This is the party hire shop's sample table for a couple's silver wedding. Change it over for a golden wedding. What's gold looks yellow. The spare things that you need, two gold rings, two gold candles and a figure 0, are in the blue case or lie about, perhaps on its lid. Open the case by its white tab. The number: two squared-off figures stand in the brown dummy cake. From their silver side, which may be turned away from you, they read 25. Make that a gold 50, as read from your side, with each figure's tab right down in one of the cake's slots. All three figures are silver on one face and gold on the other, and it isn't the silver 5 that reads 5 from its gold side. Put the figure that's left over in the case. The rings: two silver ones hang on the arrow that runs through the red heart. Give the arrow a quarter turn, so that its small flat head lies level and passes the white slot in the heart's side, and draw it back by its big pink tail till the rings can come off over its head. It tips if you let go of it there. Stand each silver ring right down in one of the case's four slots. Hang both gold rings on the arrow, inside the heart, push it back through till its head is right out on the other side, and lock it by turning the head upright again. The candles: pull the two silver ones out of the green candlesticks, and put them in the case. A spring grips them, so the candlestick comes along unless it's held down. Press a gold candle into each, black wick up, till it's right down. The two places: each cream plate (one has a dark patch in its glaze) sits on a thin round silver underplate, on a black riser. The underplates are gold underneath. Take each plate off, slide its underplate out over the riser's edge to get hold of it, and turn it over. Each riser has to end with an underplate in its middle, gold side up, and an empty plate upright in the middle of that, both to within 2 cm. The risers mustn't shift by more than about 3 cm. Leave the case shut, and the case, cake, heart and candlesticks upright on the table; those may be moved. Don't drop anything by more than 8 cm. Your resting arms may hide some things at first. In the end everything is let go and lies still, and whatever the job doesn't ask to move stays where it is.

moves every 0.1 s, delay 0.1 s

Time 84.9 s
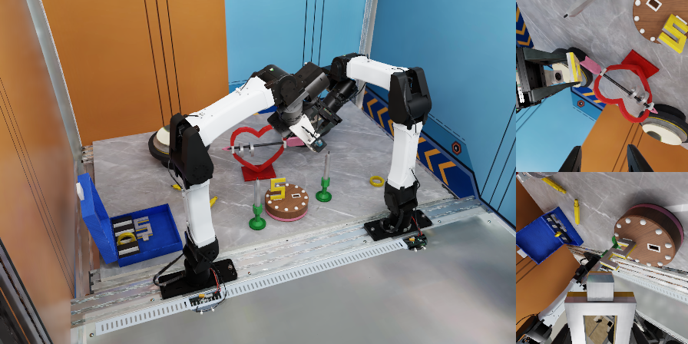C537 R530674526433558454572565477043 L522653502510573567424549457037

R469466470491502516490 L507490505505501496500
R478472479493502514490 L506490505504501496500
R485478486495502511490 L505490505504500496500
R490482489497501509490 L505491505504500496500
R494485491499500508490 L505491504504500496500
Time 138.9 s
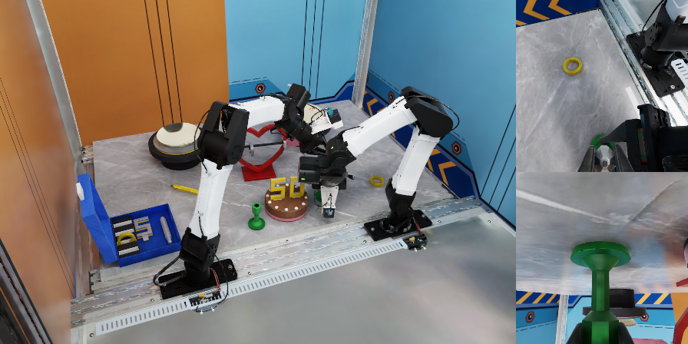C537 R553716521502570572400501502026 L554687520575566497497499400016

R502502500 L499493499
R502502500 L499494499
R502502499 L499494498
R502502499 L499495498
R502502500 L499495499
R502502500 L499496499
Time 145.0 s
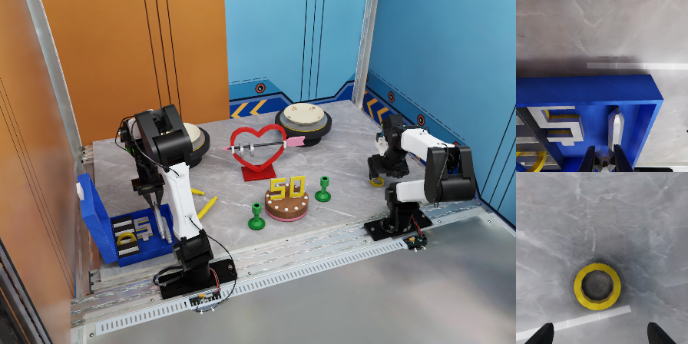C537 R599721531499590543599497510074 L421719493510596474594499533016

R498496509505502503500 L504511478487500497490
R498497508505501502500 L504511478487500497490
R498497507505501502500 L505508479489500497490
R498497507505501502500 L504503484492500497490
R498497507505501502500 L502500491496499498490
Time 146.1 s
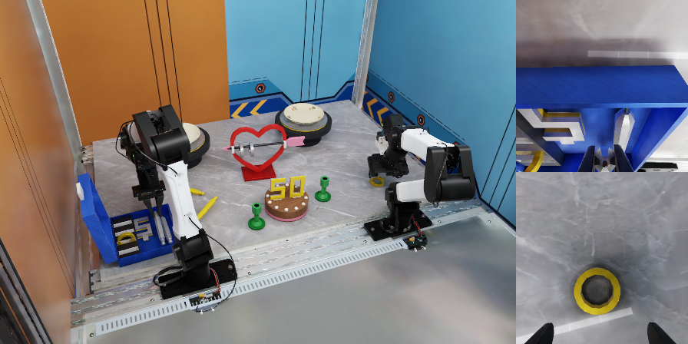C537 R599721532498590544600498508074 L422722488512593466594500533016

R499498504 L502499496
R499498503 L502499497
L501499498
hold
hold
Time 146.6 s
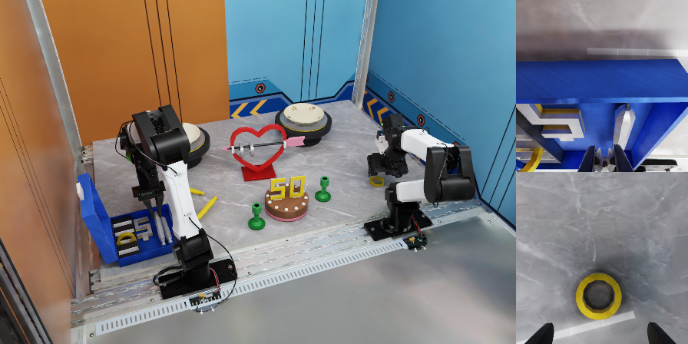C537 R599720533498589546600498508074 L422722487513593464594500534016

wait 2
R499508505496500500500 L500500500500501500517
R498517510492500501500 L500499500501500501517
R498522512490500500500 L500499500501500501515
R499521512491500500500
R499511513496500500500 L498488506506501504500
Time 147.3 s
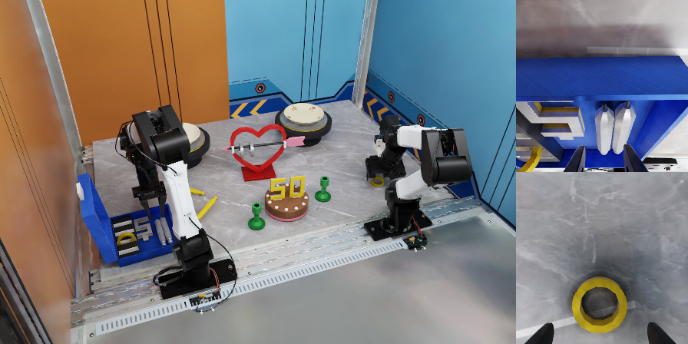C537 R598728534498594533600500508074 L422722487513592464594500534032

R499505514499500500500 L496476511511501507500
R499501512 L496472512512501508500
R499499510 L496472513512501508500
R500498507 L497481511508501505500
R500498504 L497489510506501504500
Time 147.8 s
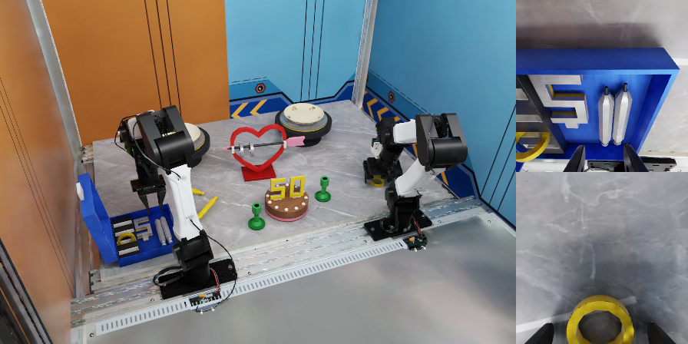C537 R598730537497595532600500508074 L422716488508595471594502534032

R500498503 L497492509505501503500
R500498502 L497492509505501503500
R500498502 L497492509505501503500
R500498502 L497492509505501503500
R500498502 L497492509505501503500
R501498502 L497492509505501503500
R501498502 L498493508505501503500
R501498501 L498495506504501502500
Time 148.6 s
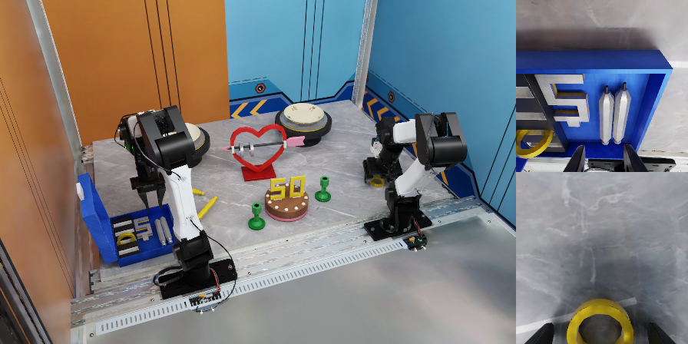C537 R598730537497595532600500507074 L421714489507596473594503533032

R500498501 L499498504
R500498501 L498500503
R500498501 L498500503
R501498501 L499500503
R501498501 L499500503
R501498501 L499500503
R501498501 L498500503
R501498501 L499500503
R501498501 L499500503
R500498501 L499500503
R500498501 L498500503
R500498501 L498500503
R501498501 L499500503
R501498501 L499500503
R501498501 L499500503
L499500503
L499501503
L499501503
L499501502
L499500502
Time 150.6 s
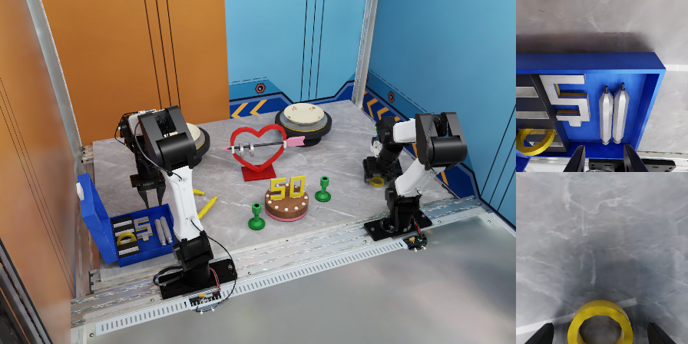C537 R598730538497594533600500507074 L421713490506597475594503533032

hold
hold
hold
hold
hold
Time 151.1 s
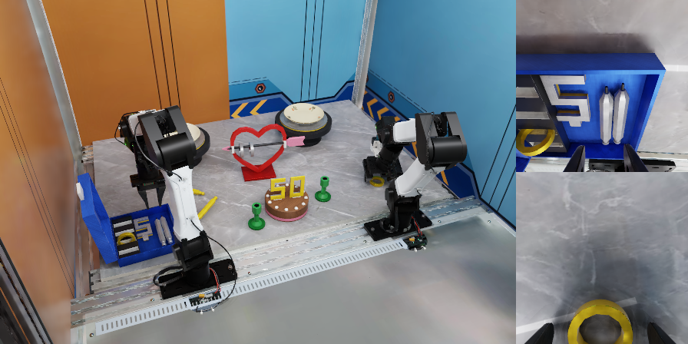C537 R598730538497595532600500507074 L421713490506597475594503533032

hold
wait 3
R500500500499500500460 L520490508505504495500
R500500500499500500460 L539480516510509490500
R500500500499500500460 L557472523515512485500
R500500500500500500460 L565470524516513481500
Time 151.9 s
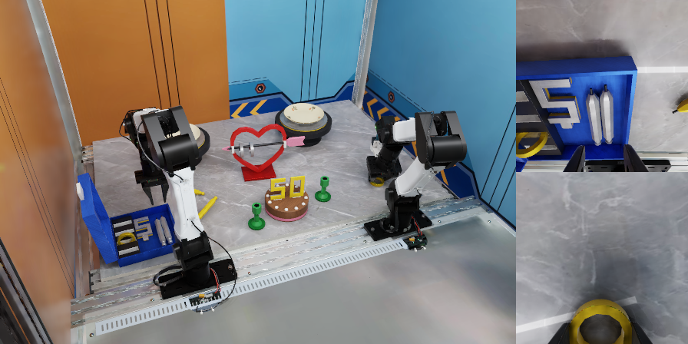C537 R598730538497595532600500507047 L431708497509599486597494523032

R500500500500500500460 L568474522515513478500
R500500500500500500460 L570478522514513477500
R500486500 L571480523515513476500
R500472499 L572480525516513476500
R480464497508486498490 L571480528518513476500
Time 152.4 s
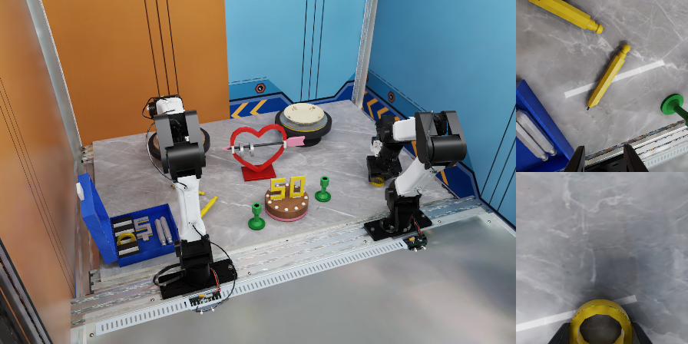C537 R598727538498595531600500507047 L455700505529596500596471503032

R460465492515473495490 L571481531519513477500
R445473485518463493490 L570482533520513476500
R444479484519462492490 L570483533520512476500
R450483487520465491490 L570484533519512476500
R452484490522467492490 L571485533519512476500
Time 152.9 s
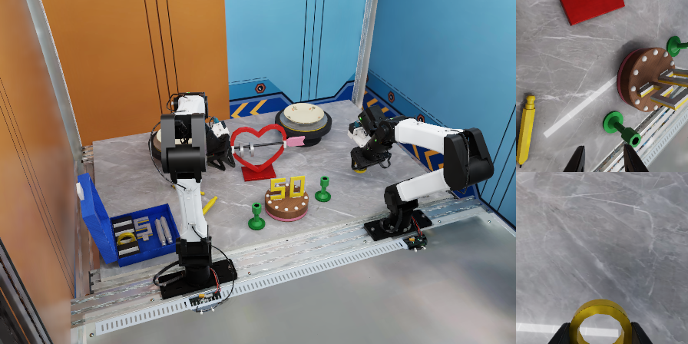C537 R576713534481585549585489551047 L482694515553584512583451474032

R452480496525469495490 L571485533519512475500
R451476500527470498490 L570486534518513475500
R450474502528471500490 L567488534517512476500
R448472502529472502490 L564489533515512477500
R447471502529472504490 L550491527512510481500
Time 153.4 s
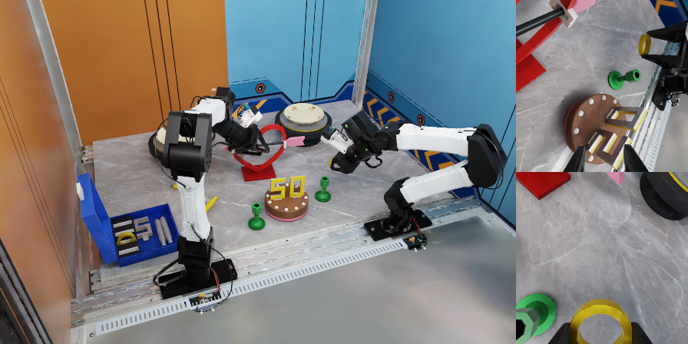C537 R557705530460571558555468577047 L508687525575564518562442448032

R446470501528473506490 L537493521510508485500
R449470501526475507490 L525494516507505488500
R452471499524477508490 L519495514505504491500
R460474499520481509490 L514498510503503493500
R467476497517484509490 L512501508501503494500
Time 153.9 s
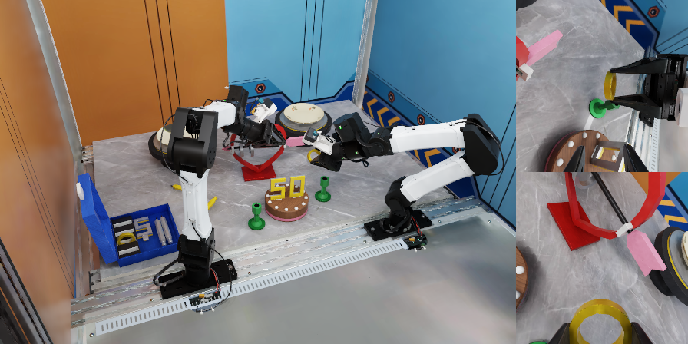C537 R539698531439553559531448579047 L518684530582554518552441439032

R475480497513488508490 L509501506501502495500
R481485496510490507490 L507501506501502495500
R487490497506493506490 L506502505500502496500
R491493497504495505490 L506503504500502496500
R494496497503497504490 L505504504499502497500
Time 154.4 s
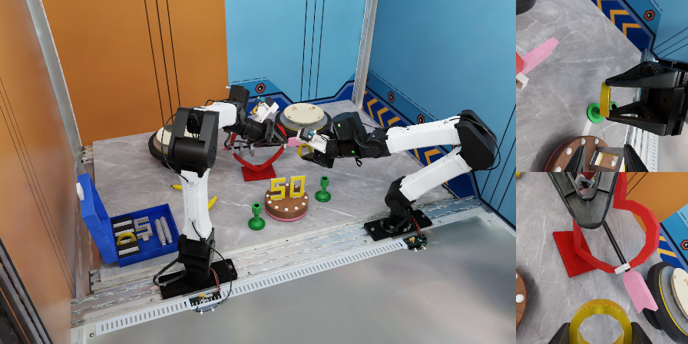C537 R534695531433546558527443577047 L519684530583552518551441438032

R496496498503498503490 L505504504499502497500
R496497498502498503490 L505504504499502497500
R497498498502498503490 L505504504499502497500
R497498498502498503490 L505504504500502497500
R496497497502498503490 L504503504
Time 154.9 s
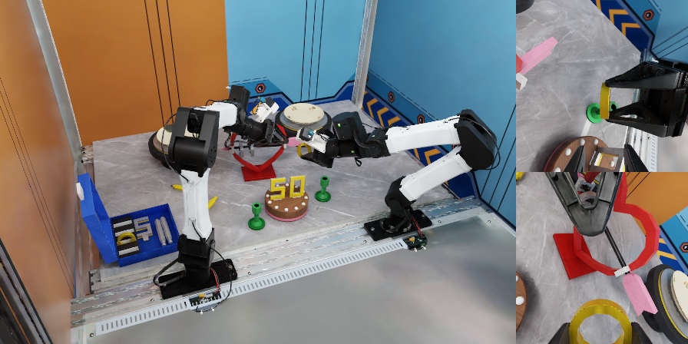C537 R534694531433546558527442577047 L519685530584552517550439438032

R497497497502498503490 L503500503
R497497498502498503490 L502499502
R497497498502498503490 L502499502
R497497498502498503490 L502500501
R497497498502498503490 L502500501
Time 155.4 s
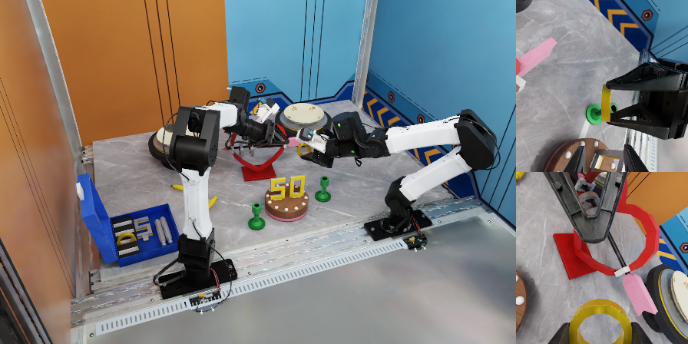C537 R534694531432546558526442577047 L520685531584551517549439437032

R497497498502498503490 L502500501
R497498498502498503490 L502500501
R498498498501499503490 L502500501
R498497499 L502500501
R498496499 L502500501
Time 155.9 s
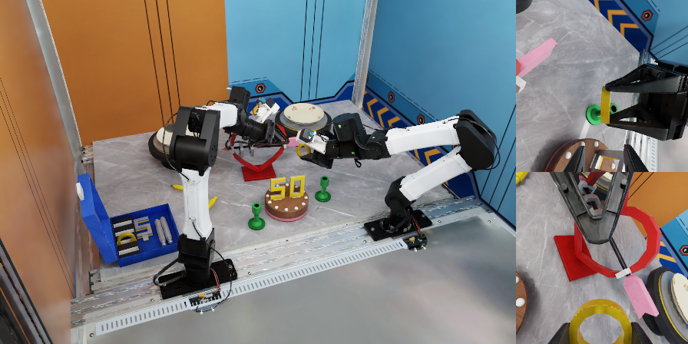C537 R533694531431544557526442577047 L520685531584551517549439437032

R499497499 L502500501
R499498499
R499498498
R499498498
R499499499
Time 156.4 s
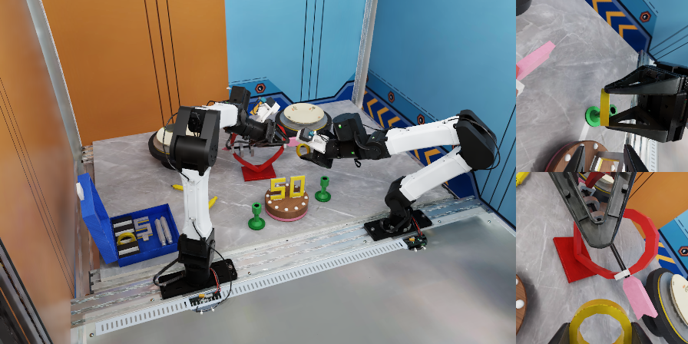C537 R533694530431544557526442577047 L520684531585550517548439437032

R500498499
hold
L506505500499500499500
L512508501498501498500
L518512502498503498500
L520515502497503498500
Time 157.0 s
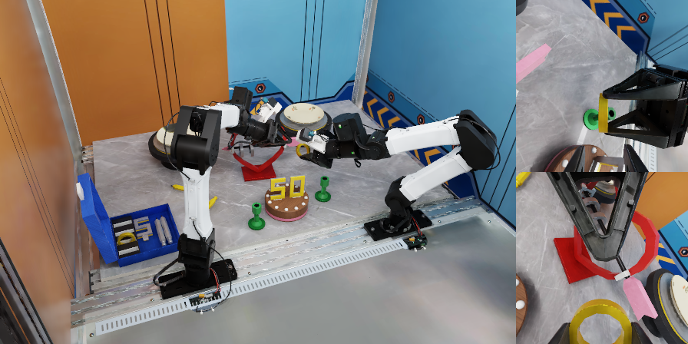C537 R533694530430543557527441577047 L524687532586549514546438437032

L519514503498503499500
L518509504499503500500
L514503504500503500500
L510499505
L504497504
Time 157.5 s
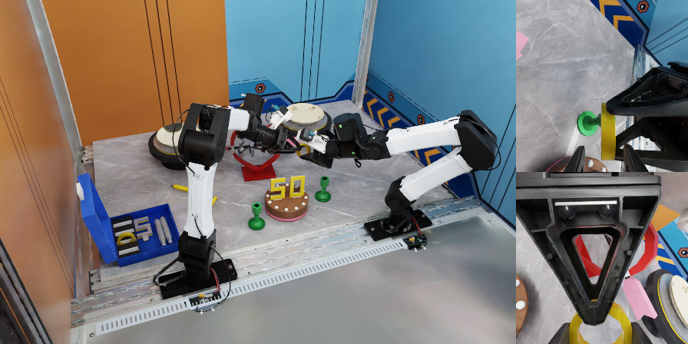C537 R533694530430543557527441577047 L531692532587549509543436437032

L501497503
L500497503
L500497503
L500497503
L500498503
L500499502
hold
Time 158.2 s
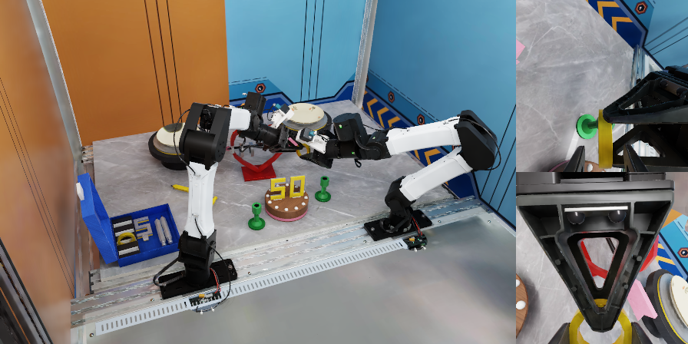C537 R533694530430543557527442577047 L531691532587549509543436436032

hold
L500500500500500500468
L500500500500500500468
L500500500500500500489
L500500501500500500492
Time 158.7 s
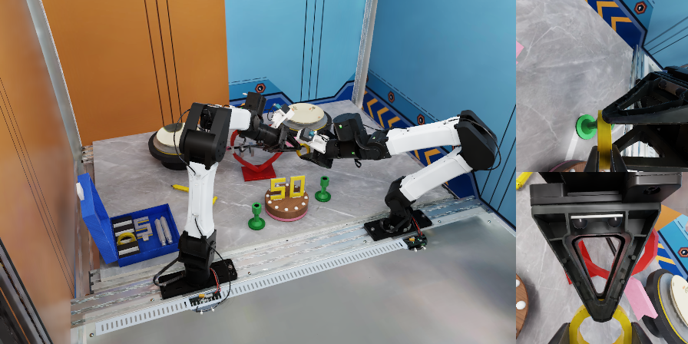C537 R533694530430543557527442577047 L531691532587549509542436436009

L500500501500500500492
L500500501500500500492
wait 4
R497499498501499501523 L499499500
R495497496502498502523 L498499500500499501492
R496497496502498502520
hold
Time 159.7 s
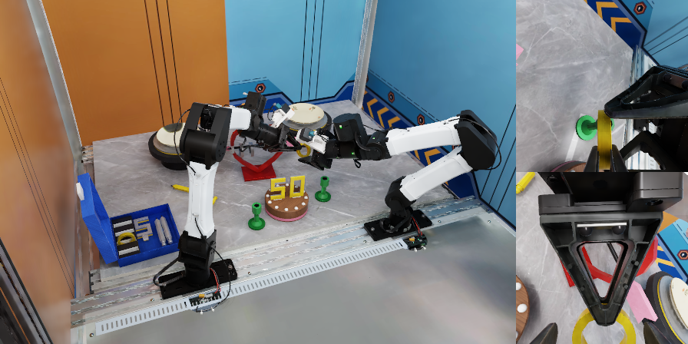C537 R532693529428541557527441576068 L531691533587548509542436436009

R517494489500500499500
R533487477
R530491485496498498500 L480509493503499510492
R520507502492497494500 L462517487506500518492
R508524517487495490500 L446522481509500525492
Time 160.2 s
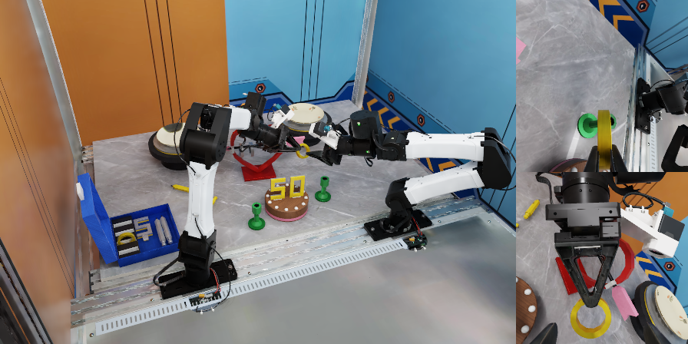C537 R539683525424533556531442576068 L529693532584554510546439436009

R501522517486491491500 L437523476511501528492
R495506514487486497500 L435525472512503530492
R491495513488483501500 L436528472511504531492
R490493515487482503486 L435531472510504532492
R490494515486480503486 L435531472510504532492
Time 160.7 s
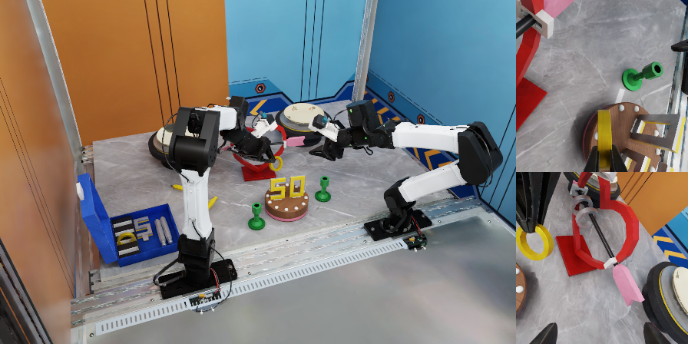C537 R540690537424548545524457587062 L506701525562576519562466430009

R489497518484479503481 L435529473510504531492
R489498522482477503488 L437527475511504531492
R490506525480476504487 L450523481509504525492
R492512526478476504493 L464521486506503519492
R494516516481478504500 L478520494504503512492
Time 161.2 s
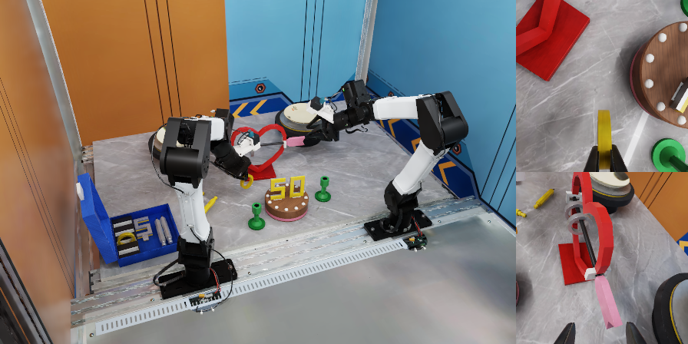C537 R538691553417552519508478597037 L486710517537590526567494426009

R496516506484481504500 L486522497503502507492
R498511496488485504500 L491522499503501504492
R500508495490489503500 L494525499502501503492
R500505494491492503500 L495522499
R502504496492494502500 L496519499
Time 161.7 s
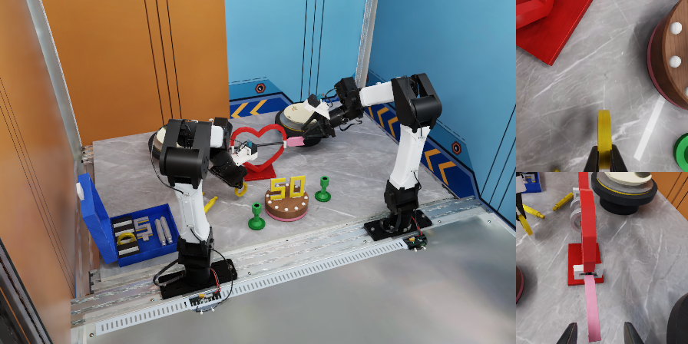C537 R536696558414551500494489599037 L484717517533591527566499425009

R502503495493496501500 L496513499
R502502495494497501500 L496509498
R502502494494497501500 L496508496
R502502495495498501500 L496509495
R503502495495498501500 L495509494
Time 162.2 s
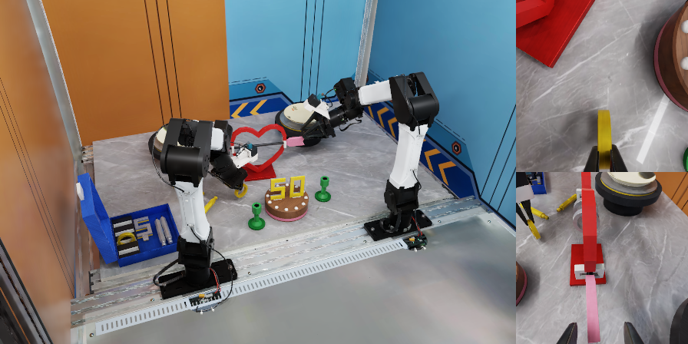C537 R536696558414550498492491599037 L484718518533590529566500425009

R503502495495498501500 L495509494
R502502495495498501500 L495509493
R502502495495498501500 L495509493
R503502495495498501500 L496509493
R503502495495498501500 L496509493
R502502495495498501500 L495509493
R503502495495498501500 L495509493
R503502495495498501500 L496509493
R502502495495498501500 L496509493
R503502495494498501500 L495509493
R503502495494498501500 L495509493
R503502495495498501500 L496509493
R503502496495498501500 L496509494
R503502496495498501500 L495509494
R502502496495498501500 L495509493
R502502496494498501500 L496509493
R502502495494498500500 L496509494
R502502495494498500500 L496509494
R502502496495498500500 L495509494
R502502496495498501500 L495509493
R502503496495498501500 L496509493
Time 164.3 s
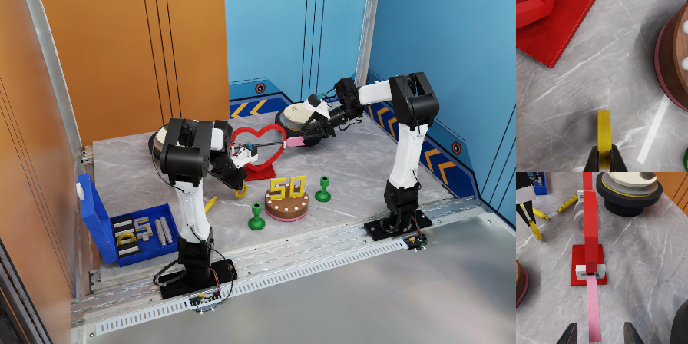C537 R536696557413550498492491599037 L484718518533590529566500425009

R502503496495498501500 L496511494
R502503496495498501500 L496512494
R502503496495498501500 L496512494
R502503496495498501500 L495511493
R502502496495499500500 L496510493
R502500497497499500500 L496509493
R501499498 L495509493
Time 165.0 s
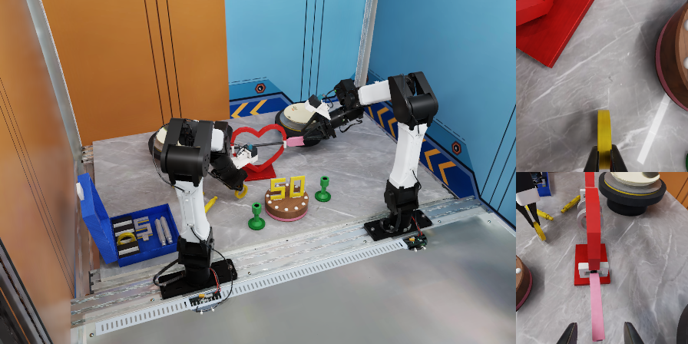C537 R536696557413550495491494599037 L484719518533590529566500425009

L495509493
L496509493
L495509494
L496509494
L496509494
L496509494
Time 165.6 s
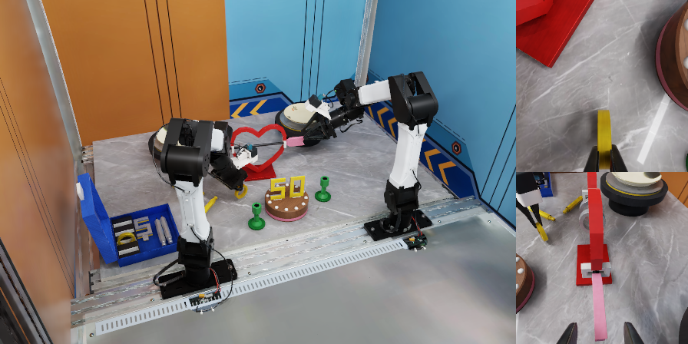C537 R536696556413549494490494599037 L484719518533590529566500425009

L496509493
L495509493
L496507494
L497505496
L496505496
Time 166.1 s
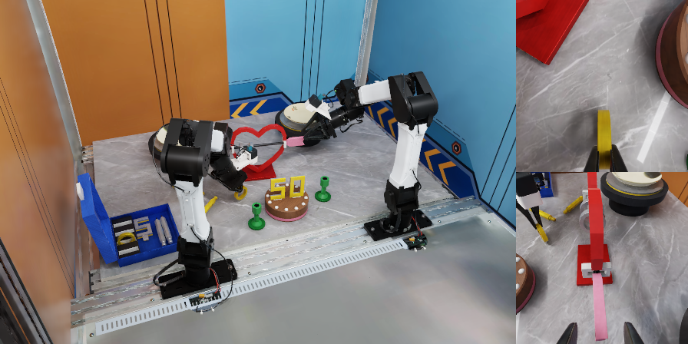C537 R537696556413549494490495599037 L484720518532590528566500425009

L497505496
L497505496
L497505496
L497505496
L497505496
L497505496
L497503498
L498502499
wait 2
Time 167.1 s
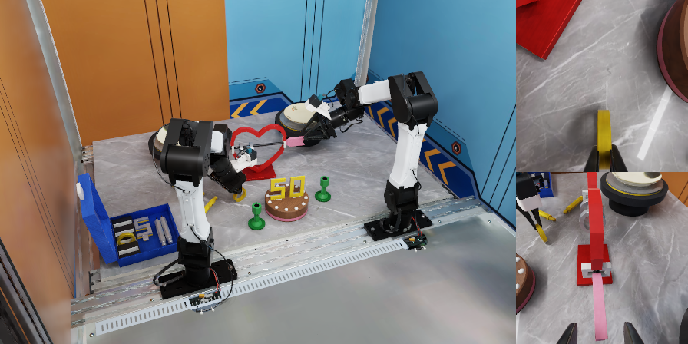C537 R537696556413549494490495599037 L483721517531591528566500425009

hold
L500501500500500500522
L500501500500500500522
L500500500500500500516
L499501499
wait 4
L495485495506498499500
L490470491512496498500
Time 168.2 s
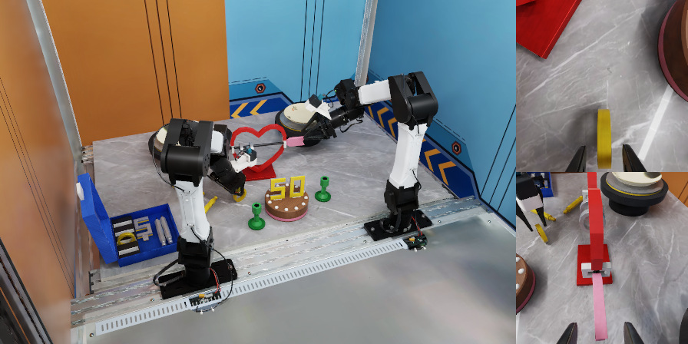C537 R537696556413549494490495599037 L483721516531591528566500425030

L491462500516491500500
L495460513519486501500
L499470522518481501500
L500478524517477501500
L498476527519474498505
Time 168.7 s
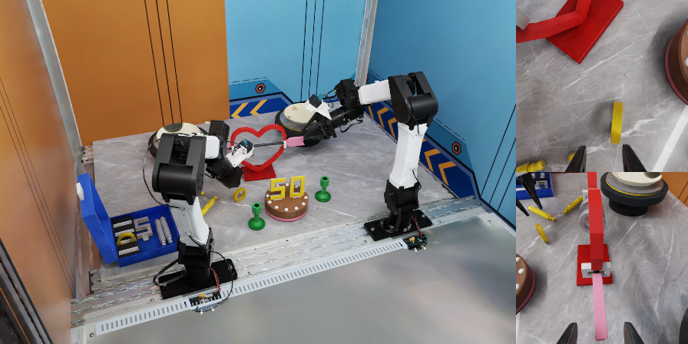C537 R537696556413549494490495599037 L480711518524584549575515436030

L497470532522472496505
L496466534525471493507
L497464535526471491500
L497462534528471488506
L496460534529471485500
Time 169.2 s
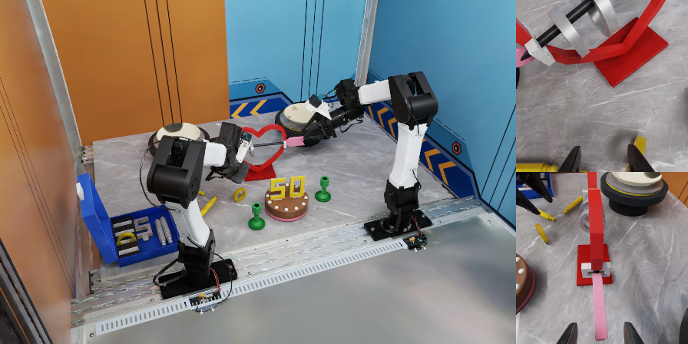C537 R537696556413549494490495599037 L480705526509570571590524464040

L496460533529472483500
L497461533529473481500
L498464530527476481500
L498467526525479481500
L497469521522482483500
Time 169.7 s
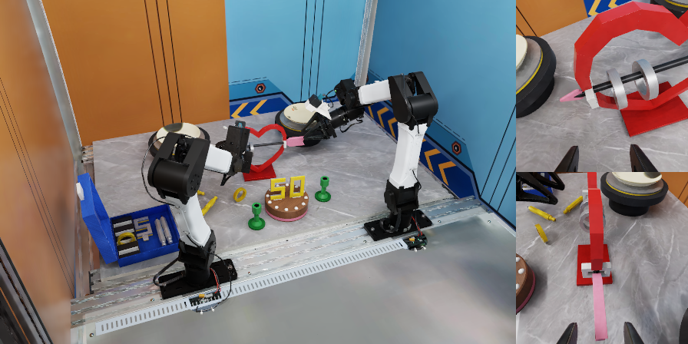C537 R537696556413549494490495599037 L479697536496546589599512498042

L498471517520485484500
L499475513516489487500
L499480509513492490500
L500484506510494493500
L501487504507496494500
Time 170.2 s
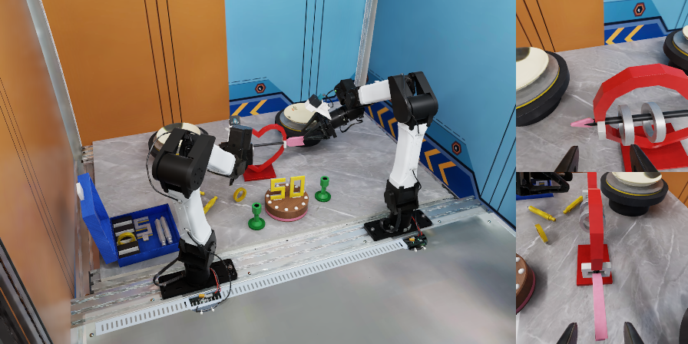C537 R537696556413549494490495599037 L479693539491536593600502509042

L502490502505497496500
L501491502504498496500
L501491502504498497500
L502491502504498497500
L503491502504499497500
L502491502504498497500
L502491502504499497500
L502491502504499497500
L502491502504499497500
L503491501504499497500
L503492501504499497500
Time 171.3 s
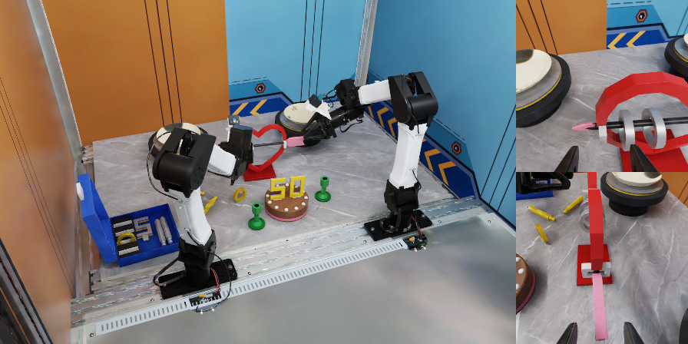C537 R537696556413549494490495599037 L479692540490534593599501510042

L502492501503499497500
L501493501503499497500
L501494501503499498500
L501494501503499498500
L501494501502499498500
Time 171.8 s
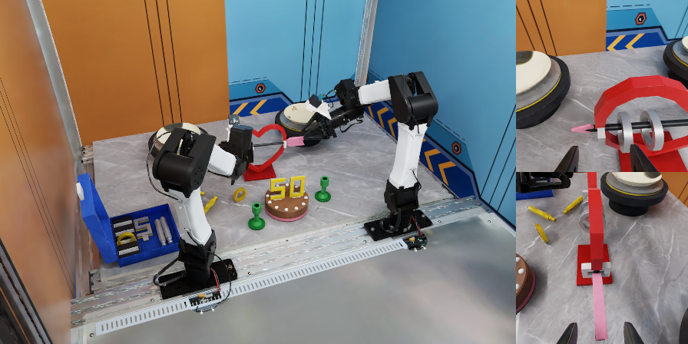C537 R537696556413549494490495599037 L479692540490533594599500510042

L501495501502499498500
L501495500502499498500
L501495500502499498500
L501495500502499498500
L501495500502499498500
L501495500502499498500
L500495501
L500495501
L500496501
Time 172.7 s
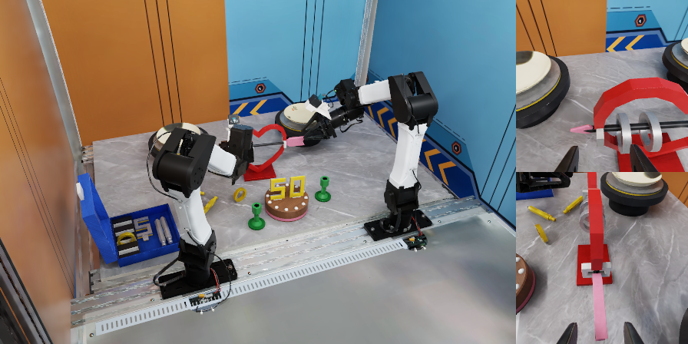C537 R537696556413549494490495599037 L479691540490533594599499511042

L500496501
L500496501
R492506499499498499500 L499499510500498500500
R484512498499496498500 L498502520499497501500
R478516498498494498500 L497504528499496501500
R475516495498493498500 L495503531499496501500
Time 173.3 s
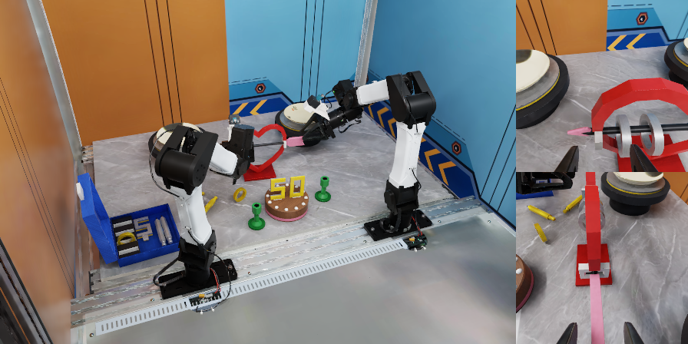C537 R534699556414550491487497599037 L480694543489535593599500512042

R480512496499495498500 L494499525501496500500
R485508497500496498500 L495497520501497500500
R492504499 L497495513
R495502500 L497494509
R498503499 L498494507
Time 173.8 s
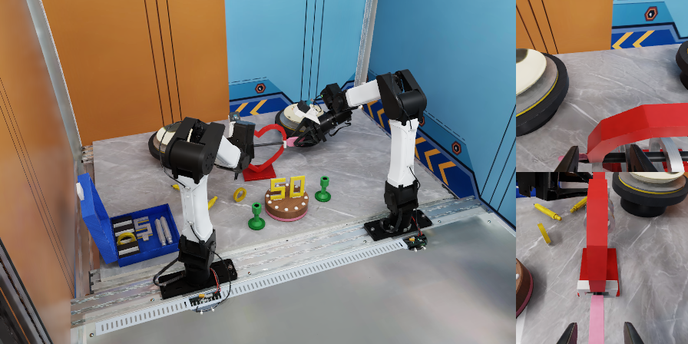C537 R528701556415550485482498598037 L478696549486536592599500515042

R499503498 L498494506
R499503498 L498494506
R499503498 L498494506
R499503498 L498494506
R499503498 L498494506
R499503498 L499495505
R499503498 L499499502
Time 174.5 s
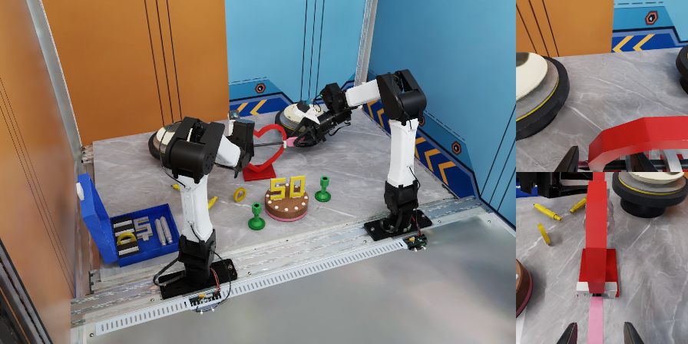C537 R528702556415550485482498598037 L478694550485535593599500516042

R500503499
R501502500
R501502500
R501502500
R501502500
R501503500
R501502500
R500502500
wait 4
R500501500499500500464 L500501500500500500480
R500501500499500500464 L500501500500500500480
